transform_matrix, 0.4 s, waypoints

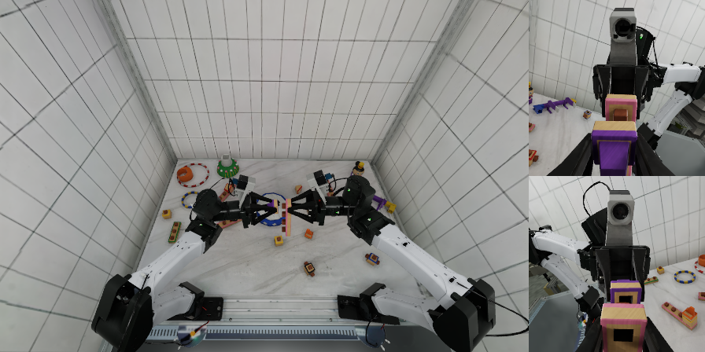R 212 -20 356, 3 100 -5, 95 -4 -31, 31. L 215 36 349, 6 -99 10, -95 -3 31, 30. Camera -129 61 893, 65 0 -76, 0 -100 0
right matrix: 0.313 0.949 0.026 0.212 0.040 -0.040 0.998 -0.020 0.949 -0.312 -0.050 0.356; gripper: 0.031
left matrix: 0.303 -0.951 0.058 0.215 0.110 -0.026 -0.994 0.036 0.947 0.307 0.096 0.349; gripper: 0.030

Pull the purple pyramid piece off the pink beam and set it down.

right matrix: 0.305 0.951 0.060 0.217 0.022 -0.070 0.997 -0.025 0.952 -0.303 -0.042 0.360; gripper: 0.000
left matrix: 0.332 -0.943 0.012 0.209 0.069 0.011 -0.998 0.038 0.941 0.332 0.069 0.338; gripper: 0.000
